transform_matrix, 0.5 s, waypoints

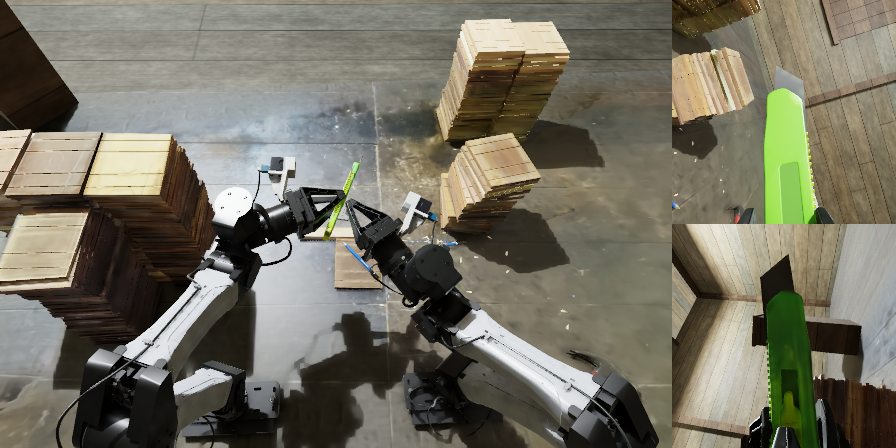R 268 -33 317, 81 56 17, 15 8 -98, 0. L 287 -7 314, 36 -93 2, -27 -8 96, 33. Camera -117 9 875, 53 -2 -85, -5 -100 -1
right matrix: 0.562 0.155 0.813 0.268 -0.827 0.083 0.556 -0.033 0.019 -0.985 0.174 0.317; gripper: 0.000
left matrix: 0.891 -0.275 0.362 0.287 0.353 -0.082 -0.932 -0.007 0.286 0.958 0.024 0.314; gripper: 0.033

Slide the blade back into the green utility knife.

right matrix: 0.598 0.165 0.784 0.238 -0.800 0.071 0.595 -0.011 0.043 -0.984 0.175 0.313
left matrix: 0.925 -0.267 0.271 0.269 0.264 -0.065 -0.962 -0.019 0.274 0.962 0.011 0.313; gripper: 0.000
